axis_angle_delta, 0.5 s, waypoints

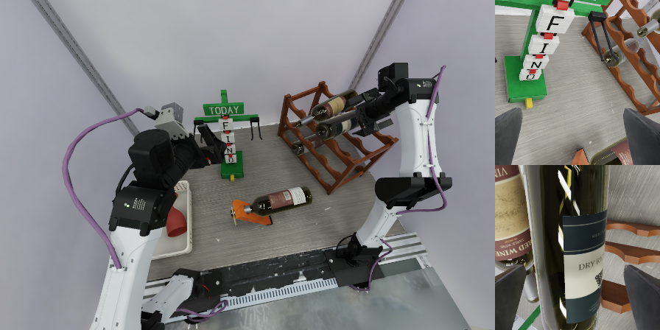R 425 -364 313, 50 -18 -85, -86 -25 -46, 88. L 317 163 409, 86 -43 -29, -31 -87 38, 88. Camera -27 107 824, 53 -8 -84, -17 -99 -1

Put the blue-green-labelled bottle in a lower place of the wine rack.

right position: 0.6 -0.4 0.1; rotation: -0.35 -0.79 -0.50 3.7
